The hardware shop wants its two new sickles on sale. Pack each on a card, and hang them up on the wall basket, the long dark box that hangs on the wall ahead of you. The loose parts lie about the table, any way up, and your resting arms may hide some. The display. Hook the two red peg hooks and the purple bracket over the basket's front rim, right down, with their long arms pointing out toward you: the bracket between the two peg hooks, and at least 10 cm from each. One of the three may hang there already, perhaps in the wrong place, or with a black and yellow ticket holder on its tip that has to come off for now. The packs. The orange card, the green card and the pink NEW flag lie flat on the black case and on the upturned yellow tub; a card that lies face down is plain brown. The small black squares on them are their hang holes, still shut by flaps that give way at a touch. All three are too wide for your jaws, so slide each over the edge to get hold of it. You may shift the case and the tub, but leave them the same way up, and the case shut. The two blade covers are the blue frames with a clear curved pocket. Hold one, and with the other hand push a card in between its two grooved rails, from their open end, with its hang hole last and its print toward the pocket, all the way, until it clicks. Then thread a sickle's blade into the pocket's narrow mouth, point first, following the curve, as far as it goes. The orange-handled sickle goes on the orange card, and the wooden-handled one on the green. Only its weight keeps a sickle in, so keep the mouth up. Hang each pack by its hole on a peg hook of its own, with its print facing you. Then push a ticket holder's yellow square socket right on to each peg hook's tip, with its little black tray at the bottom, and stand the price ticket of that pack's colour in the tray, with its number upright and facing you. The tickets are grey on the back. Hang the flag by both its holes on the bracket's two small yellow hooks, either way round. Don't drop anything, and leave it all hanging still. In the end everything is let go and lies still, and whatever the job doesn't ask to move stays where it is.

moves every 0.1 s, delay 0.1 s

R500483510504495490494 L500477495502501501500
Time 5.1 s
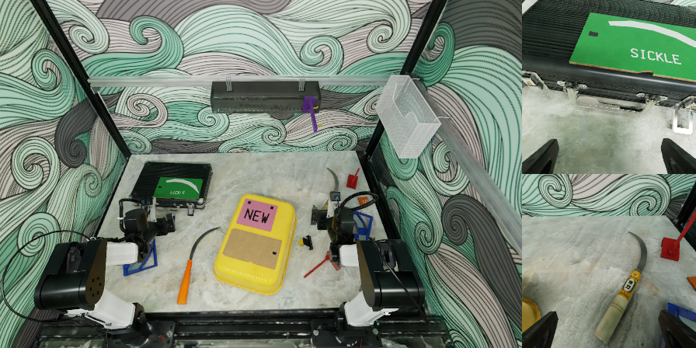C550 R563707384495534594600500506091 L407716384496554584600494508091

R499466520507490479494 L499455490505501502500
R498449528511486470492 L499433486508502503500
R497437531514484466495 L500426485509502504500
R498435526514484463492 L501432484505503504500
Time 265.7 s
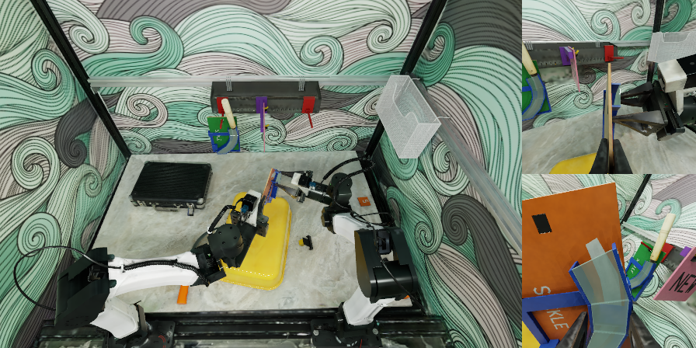C550 R514659382404490528529451582034 L505650358538493592593504463003

R502503503 L495489492
R505504505499503500490 L497490495
R506504506499504500490 L497490495
R506504506499504500490 L497490495
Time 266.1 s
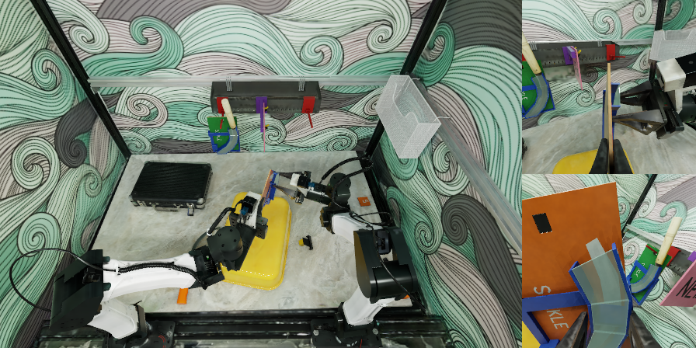C550 R513659381404490526528451583034 L504650357537494593593505464003

R505504505499504500490 L497490496
R504503505499503500490 L498490496
R504503505499503500490 L498490497
R504503505499503500490 L498490498
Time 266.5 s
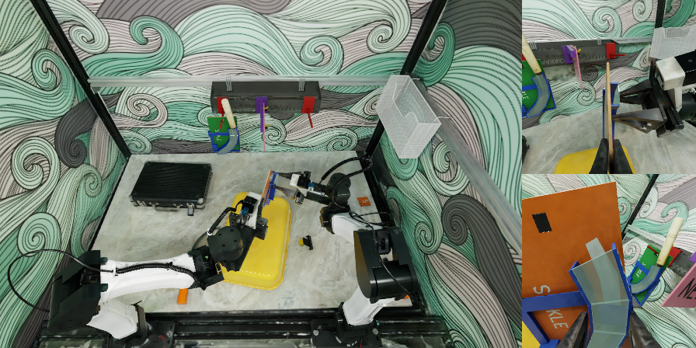C550 R513659381404490525527451583034 L504650356536496593593506464003

R504503505499503500490 L498490499
R504503505499503500490 L498490499
R504503505499503500490 L498491499502500497498
R504503505499503500490 L498491499502500497497
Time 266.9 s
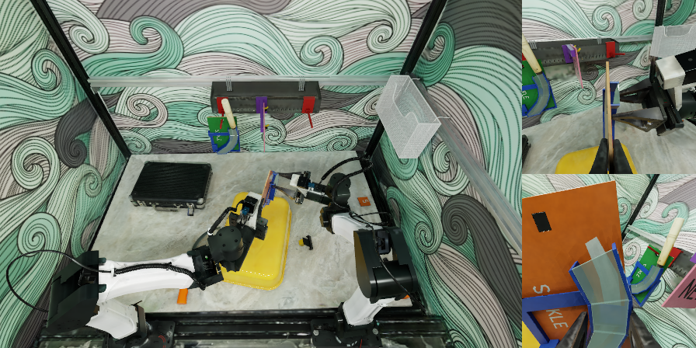C550 R513659381404490525527451583034 L504650356537496593593507464003

R504503505499503500490 L499492500502500497497
R504503505499503500490 L499492500502500497497
R504503505499503500490 L499498505502500497497
R504503505499503500490 L500505511502499497498
R503503505498503500490 L500505510502499497519
R503504504498503500490 L500504509501499497519
R501504503 L500505508501499497514
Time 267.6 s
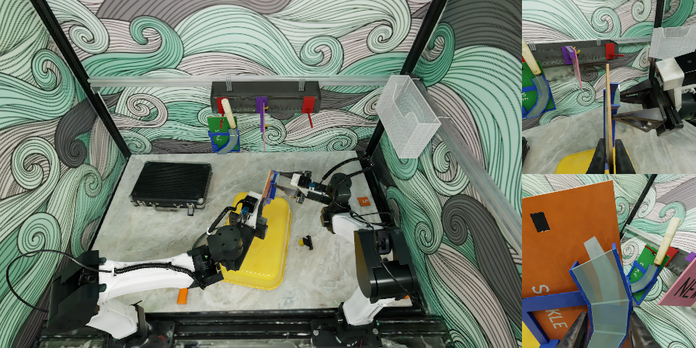C550 R515659383405490530531450581034 L504647356537493593593504463021

R495503496498498500490 L500513508
R493502494498496500490 L500517508498499503500
R494501494498496500490 L500519509498498505500
R495500494499496500490 L495521491497499505500
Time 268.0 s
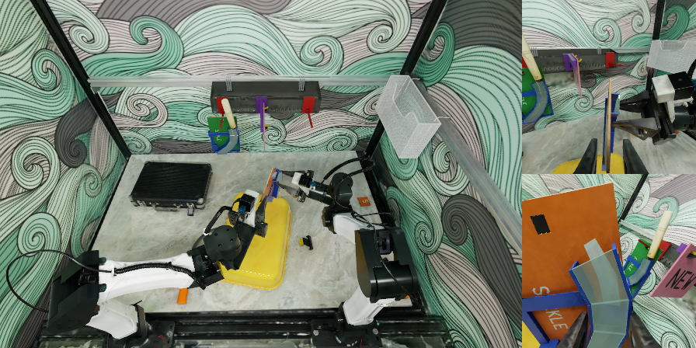C550 R516659384405490531532451581034 L504645356537490592593502463021

R495500495499497500490 L489521475497499505500
R497500495 L476532464492497505500
R498499497 L465532460487495504500
R499499498 L453541467481491504507
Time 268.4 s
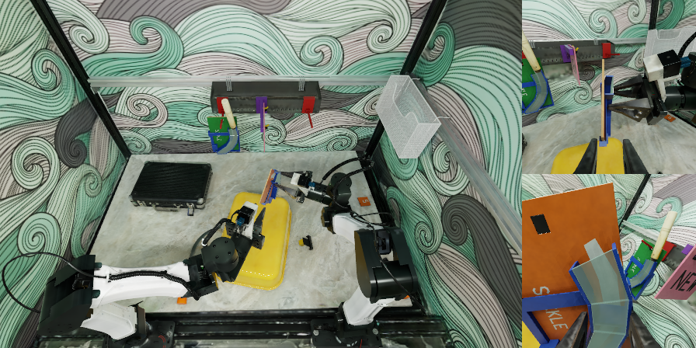C550 R514660383405491529530452582034 L501652346540496592592504460021

R500498499 L447555473475488506507
R500498499 L445570474472487509508
L443579473470487512500
L439582471470487514506
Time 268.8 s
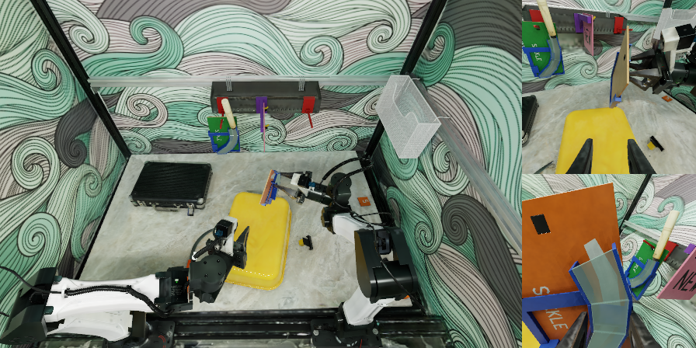C550 R514660383405491529529452583034 L488662337534518592594494466031

R500498500 L435581471471486514500
L432578470471486514507
R500498500 L431575469471486513505
R500498500 L430572468471487513506
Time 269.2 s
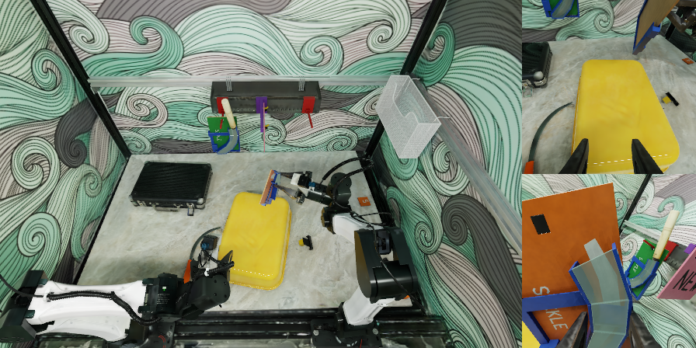C550 R514660383405491529529452583034 L474683328524547585597493476039

L430569467472487512500
L430567466472487512507
L432564466472487512505
L432562466472487512507
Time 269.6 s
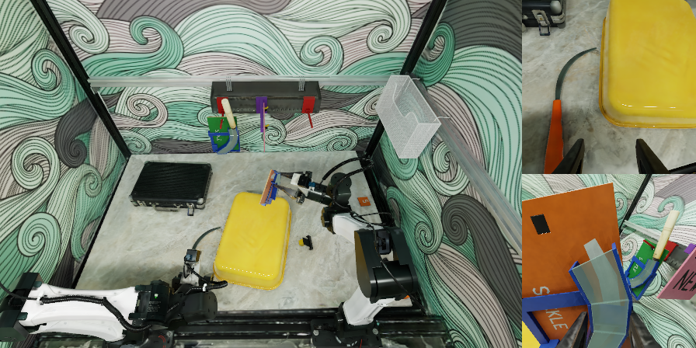C550 R514660383405491529529452583034 L457703319514570570599494487047

L433560465472488512500
L448542475480491510500
L465524485488493509500
L477511494495495508500
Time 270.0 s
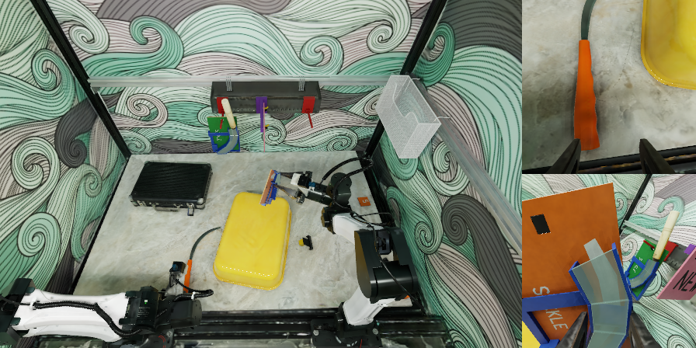C550 R514660383405491529529452583034 L445716311508585553600495494051

L481507498499496508500
L482506500500497508500
L482505501501497508500
L483505502501498508500
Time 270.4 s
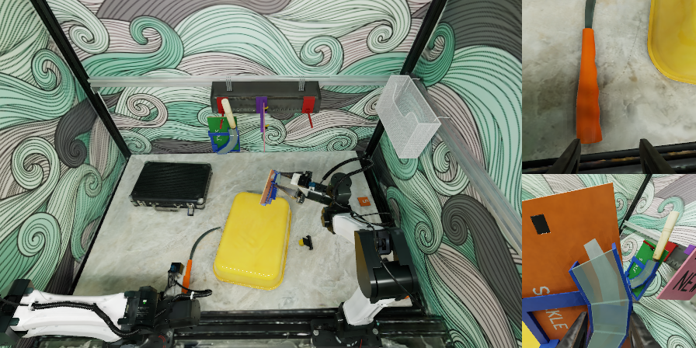C550 R514660383405491529529452583034 L444717310506586551600495496051

L487504502501498506500
L492501502501499504500
L496500502
L498499502
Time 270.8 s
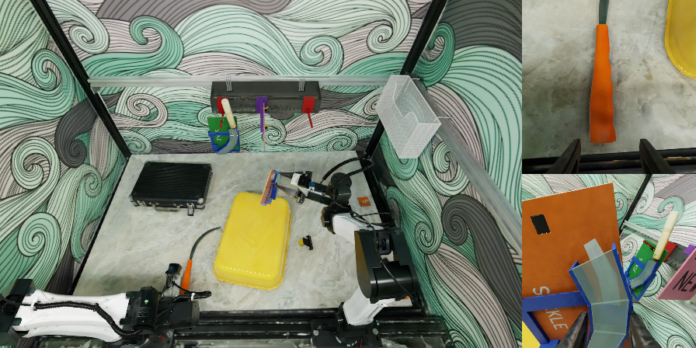C550 R514660383405491529529452583034 L441718310501586550600501497051

L500499502
L500499502
hold
hold
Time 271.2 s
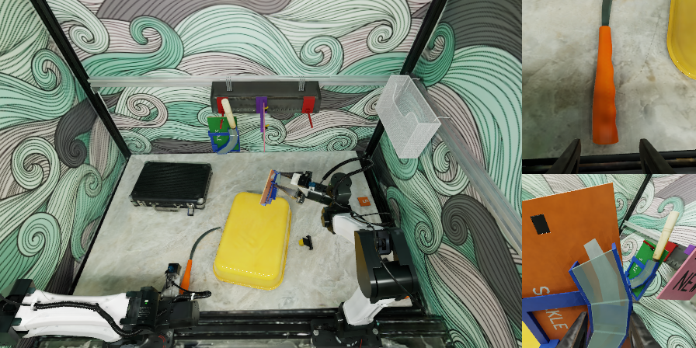C550 R514660383405491529529452583034 L441718310500586551600501498051

hold
hold
L498509504
L495516508
L496515508
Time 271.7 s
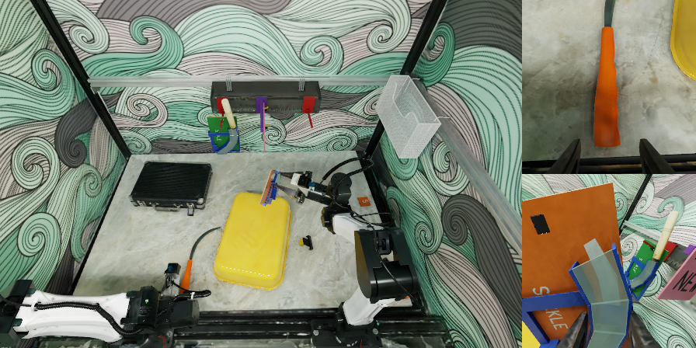C550 R514660383405491529529452583034 L438721312497586551600503501051

L503512507500503498500
L510510507500504497500
L510511507499504497500
L510510506499504497500
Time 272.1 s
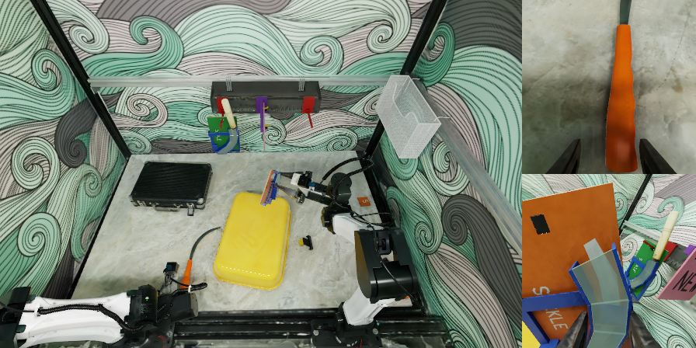C550 R514660383405491529529452583034 L436725314496585552600504502051

L510507503499504497500
L510507501499504497500
L509507501498504497500
L508508502498503498500
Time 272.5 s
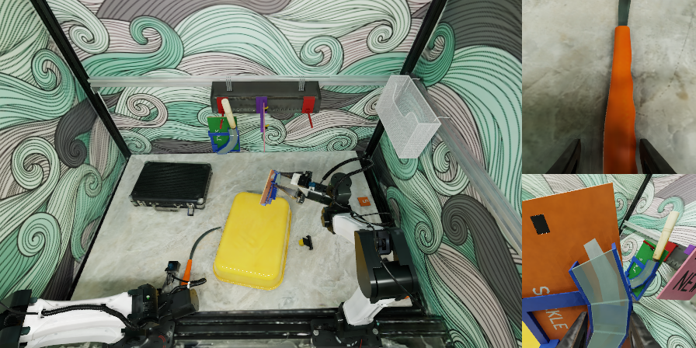C550 R514660383405491529529452583034 L437727316497585553600503500051

L508509503498503498500
L509507501498503498500
L508507499497503497500
L507507496497503497500
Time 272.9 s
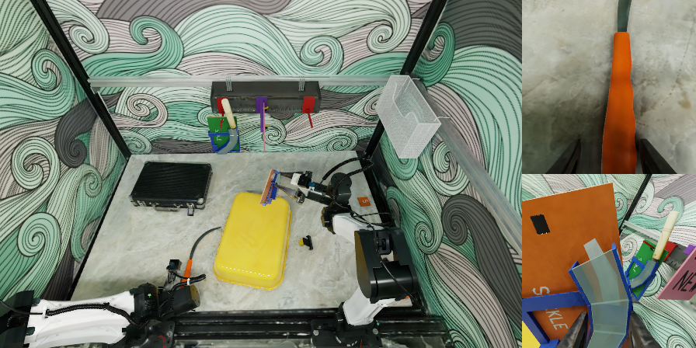C550 R514660383405491529529452583034 L437728318497584554600504500051

L506507495496503497500
L506507494496502498500
L506507494496502498500
L505507494496502497500
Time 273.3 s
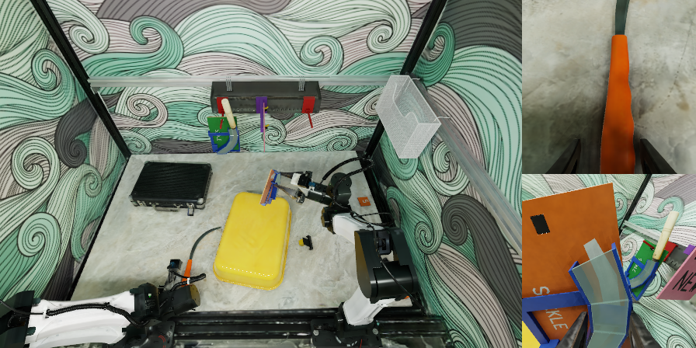C550 R514660383405491529530452583034 L437728318497584555600504500051

L505507493495502497500
L505507493495502497500
L505507493495502498500
L505504496497501499500
L506500500500501500500
L506500500500501500460
L506500499499501499460
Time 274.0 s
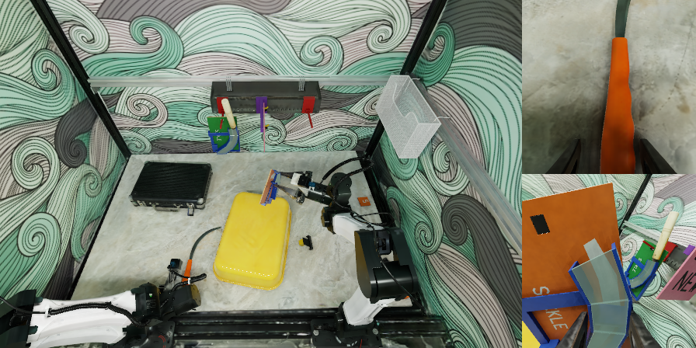C550 R514660383405491529530452583034 L437728319495582556600507500033

L508500497498501497467
L509501496497501496473
L509501496497501496473
L509501496497501496473
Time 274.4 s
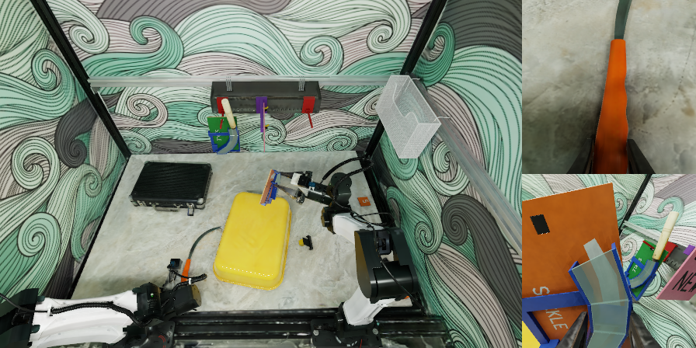C550 R514660383405491529530452583034 L436728319494582557600507500028

L508489496498501496490
L508478495498501496490
L506468495498500497490
L502461498
L497473499
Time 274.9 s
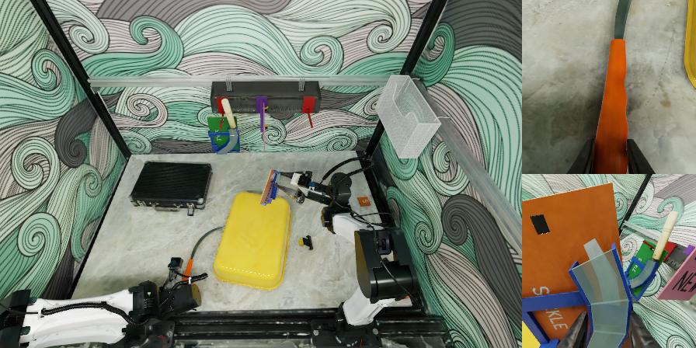C550 R514660383405491529530452583034 L440720318499584554600502499028

L493485499500500503490
L491495499500500504490
L494495500
L498495502
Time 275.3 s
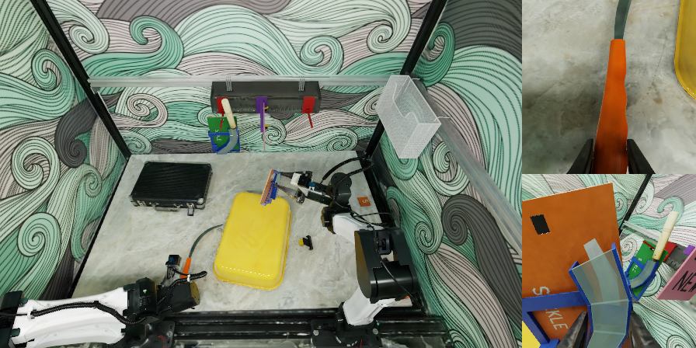C550 R514660383405491529530452583034 L439718317497585553600504499028

L499494502
L501494503
L501495503
L501496503
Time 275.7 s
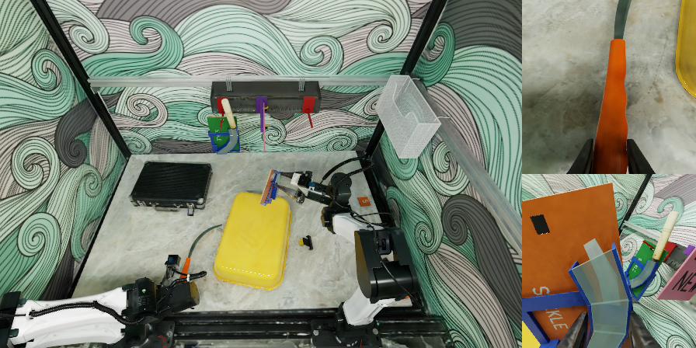C550 R514660383405491529530452583034 L439717317497585553600504499028

L500498502
L500498502
L499499502
hold
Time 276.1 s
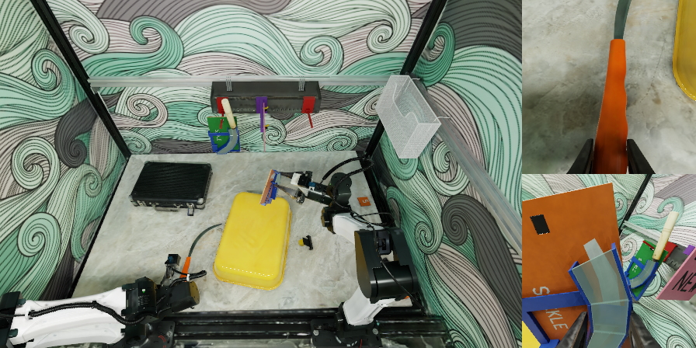C550 R514660383405491529530452583034 L439717317497584554600504500028

hold
hold
hold
hold
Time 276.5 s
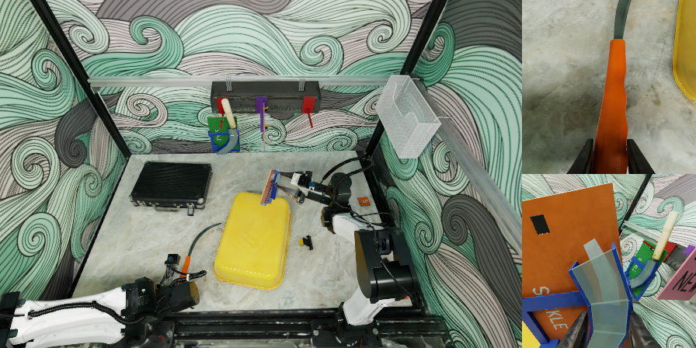C550 R514660383405491529530452583034 L439717318497584554600504500028

L487478504501501503490
L473456509501503505490
L467437513504507507490
L464435512505512511490
L483443518507520516490
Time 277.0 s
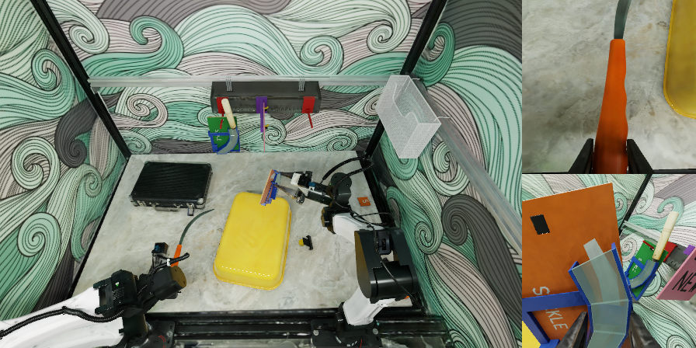C550 R514660383405491529530452583034 L432697323500579561600501500028

L503449527510525517490
L519448537514527516490
L527444545518526514490
L527437550522524513490
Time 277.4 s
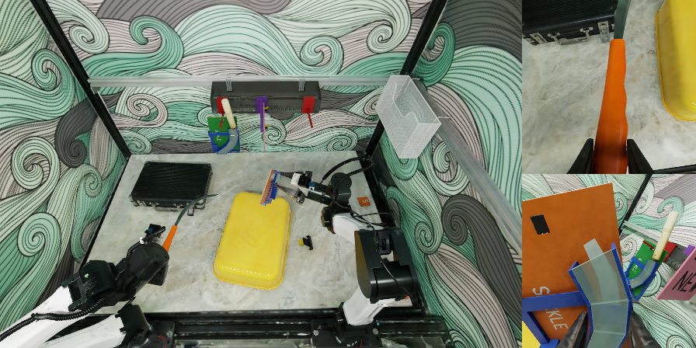C550 R514660383405491529530452583034 L432680331500572569596518481028

L525431552525522512490
L521427552527519514490
L517424552529517515490
L512421551529514517490
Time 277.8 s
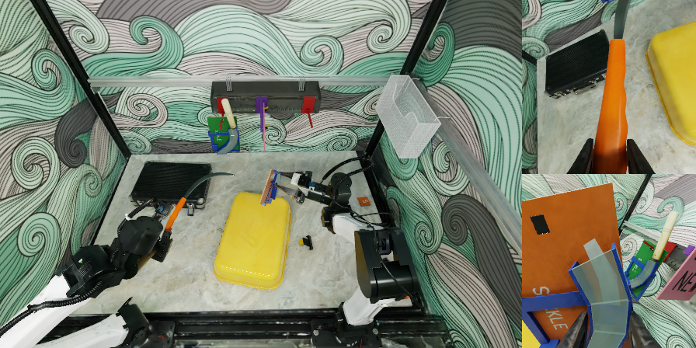C550 R514660383405491529530452583034 L436661344504556583588538470028

L507418550530511518490
R484502518498507502490 L502414547530509520490
R468503536496514504490 L499413544530507522490
R454510550493520506490 L493411540530504524490
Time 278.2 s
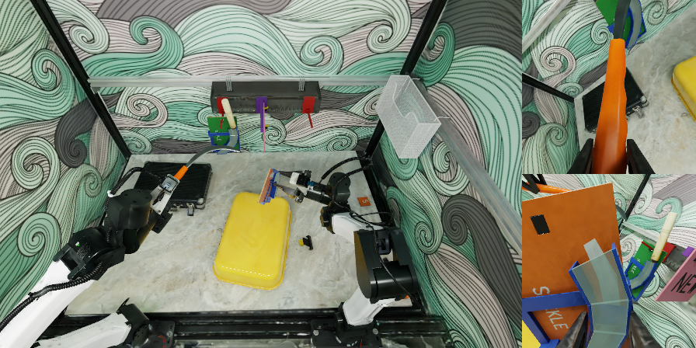C550 R509657385406489531532451581034 L435641358500536593573563476028

R452521558489526506490 L490409537530502525490
R455531558486530506490 L485408533529499526490
R457533556486532506490 L481408529529496527490
R461538556486529506490 L479411521527493529490
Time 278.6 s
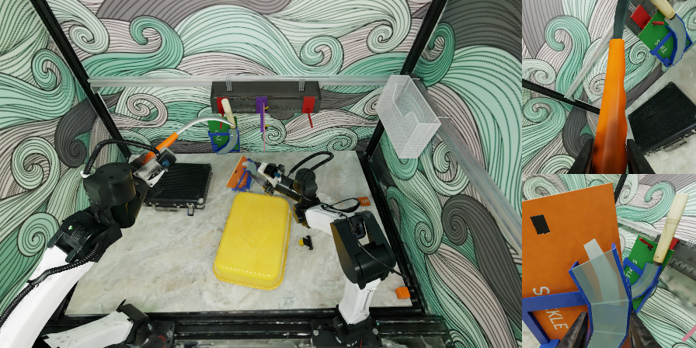C550 R489662397414488550550459576034 L427619370491513599552585494028

R465544556485526505490 L477414514525491531490
R484536543488519504490 L489442494518494532490
R500526526491513503490 L500469478511497532490
R510513513495508502490 L512507464502502528490
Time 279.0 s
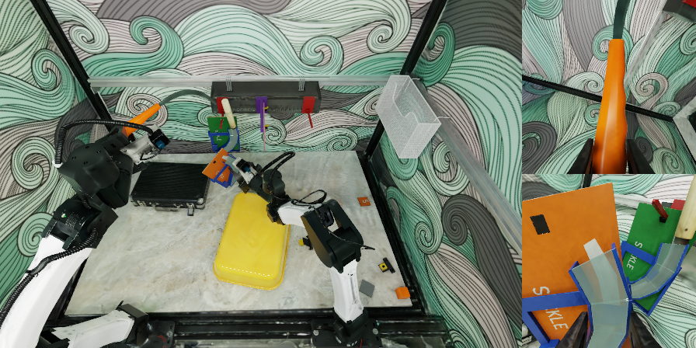C550 R478673408425493566564468570034 L420604371481494598522597510028

R508505508498505502490 L518532458496505524490
R505505506499503502490 L518544468495505518490
R504505505 L517548482495503514490
R503505504 L518545501497501508490
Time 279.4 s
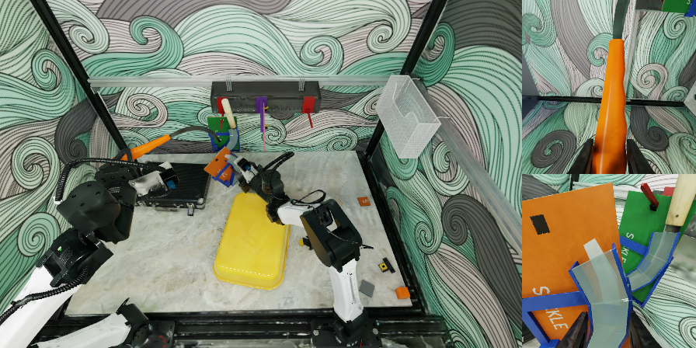C550 R479673410428493569567470567034 L424617358488498599499600502028

R502505503 L520538513
R501503502 L521530519504502498490
L523526520506503495490
R499498499 L519512515507503493490
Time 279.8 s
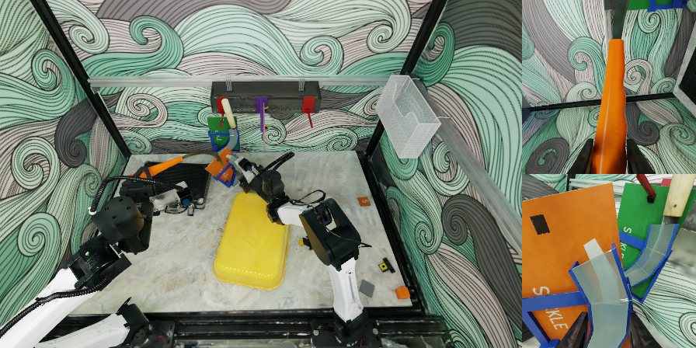C550 R480675410428493569568471567034 L429633361486503599490599496028

R499498499 L513499509508503493490
L508487503509503492490
L507488501508504493490
L507492501506504494490
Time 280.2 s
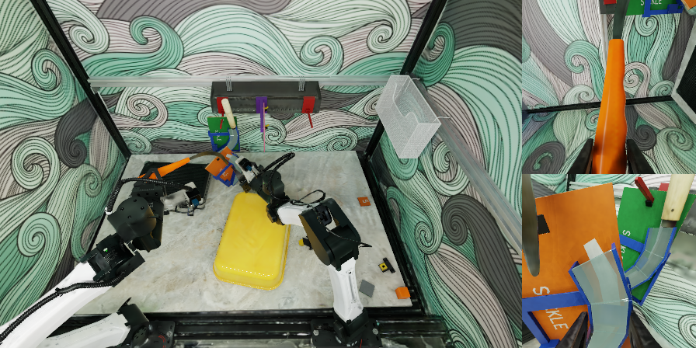C550 R480674410428492569568471567034 L430634363486500599491600498028

L507495501505504495490
L506495501504504495490
L505495501503503496490
L504495500503503497490
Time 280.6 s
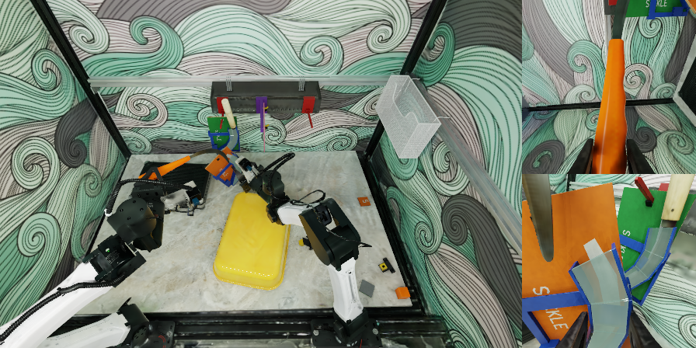C550 R480674410428492569568471567034 L431634364487498599494600501028

L503497500502502498490
L502499500
hold
hold
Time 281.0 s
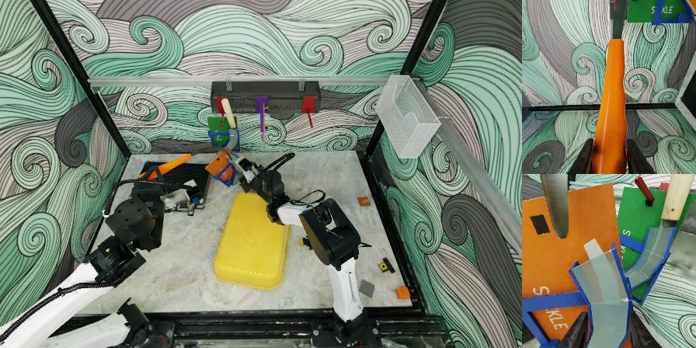C550 R480674410428492569568471567034 L432633364489496599496600503028

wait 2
L496501502500498500490
L493502503
L491502504501497501490
L492502504501497501490
L491501504501496501490
L491500504502496502490
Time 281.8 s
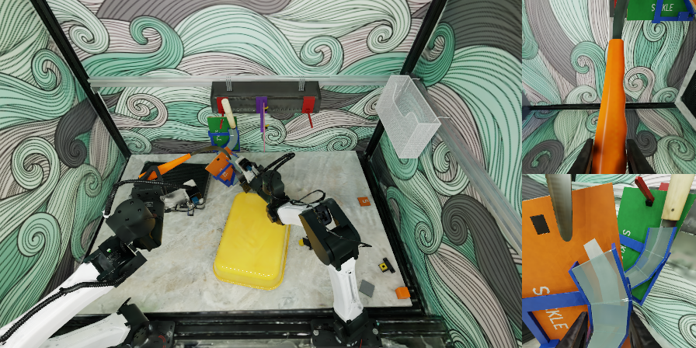C550 R480674410428492569568471567034 L431633365487496599496600504028

L489501505502496503490
L491501504501497503490
L494499503500498503490
L497498502
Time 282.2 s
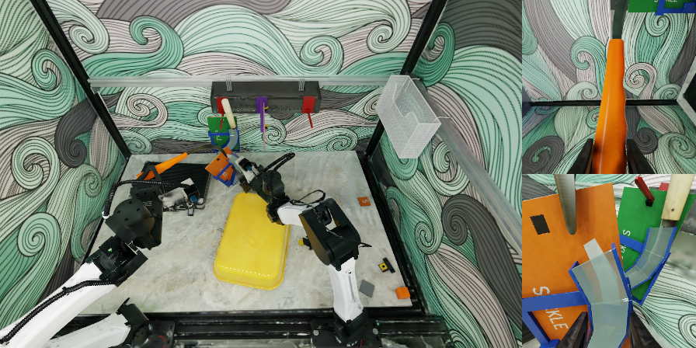C550 R480674410428492569568471567034 L429634366485495599495600505028

L497498501
L497498501
L497498501
L497498501
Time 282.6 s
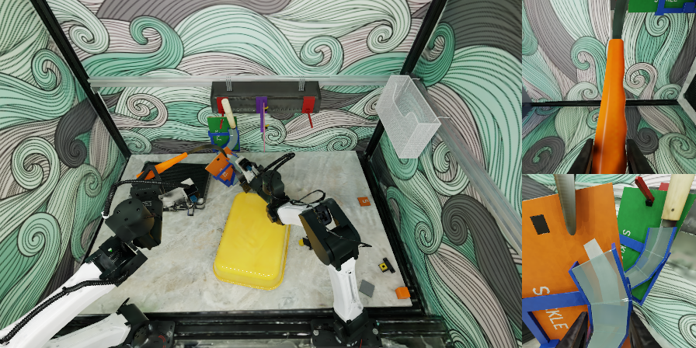C550 R480674410428492569568471567034 L428634366485495599494600505028

L498498501
L499498501
hold
hold
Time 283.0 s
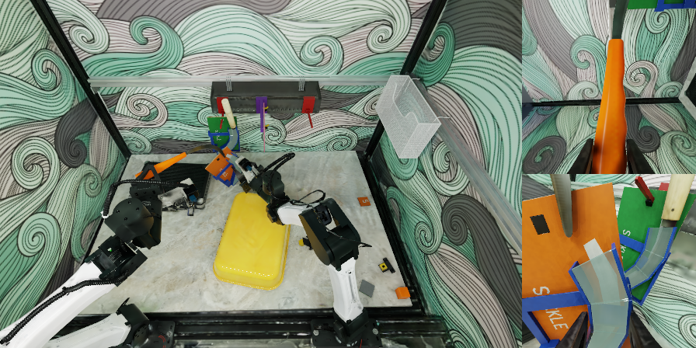C550 R480674410428492569568471567034 L428634366484495599493600504028

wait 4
L500498500
L500498500
L499498499
hold
hold
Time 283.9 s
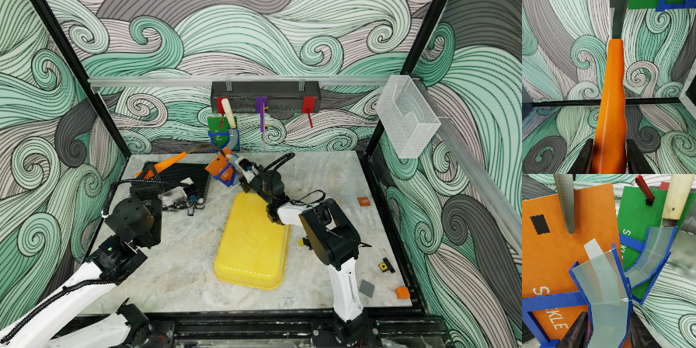C550 R480674410428492569568471567034 L428634366484494599493600505028

hold
L494500506501499499490
L489500513
L489502516
L492504516
R500497499 L498508512
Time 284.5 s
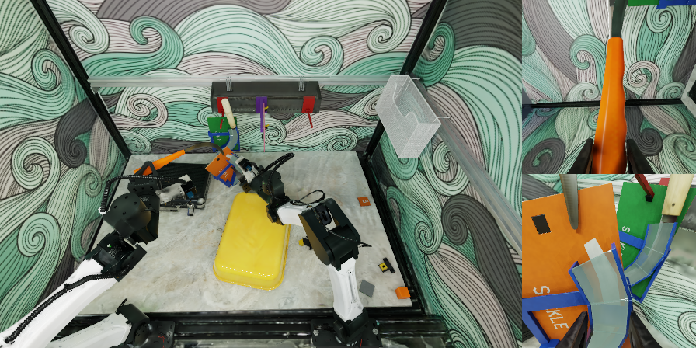C550 R480675411429493570569471567034 L425634370486494599492600505028

R500496499 L503511509
R500495499 L509516506500498499490
R500496499 L512521504498498500490
R499496499 L512528500498497500490
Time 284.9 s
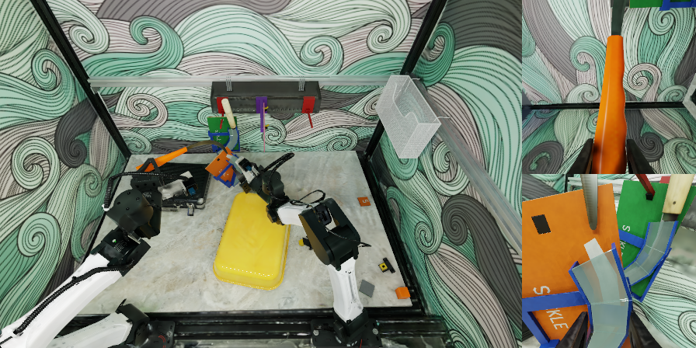C550 R480675411429493570568471567034 L427635373485493599493600506028

R500496499 L512532497
R500497500 L514537499
R500498500 L515538502
L519529511494498506490
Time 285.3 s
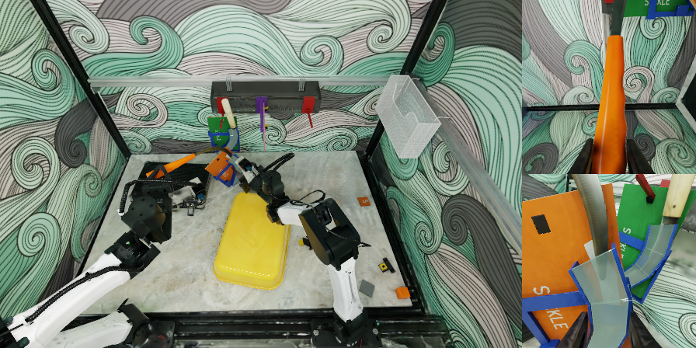C550 R480674411429492570568471567034 L432644373484494599493600505028

L522519518490498512490
L524504521486499516490
L525493522485499519490
L525492520482500521490
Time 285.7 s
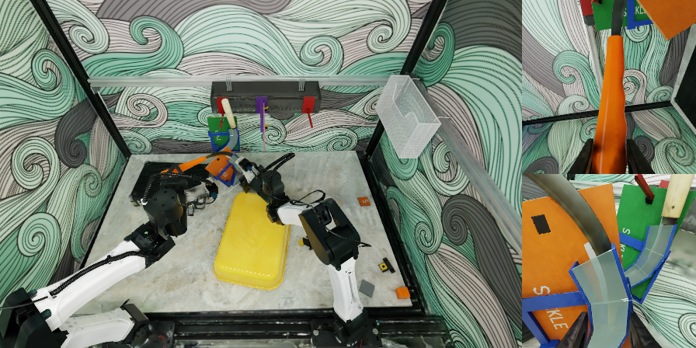C550 R481674411430492571569471566034 L438646380483503599481598494028

L526496519481500522490
R494500496 L526501519479501522490
R493500495500497499490 L526505518479501522490
R493500495500496499490 L519511511483501517490
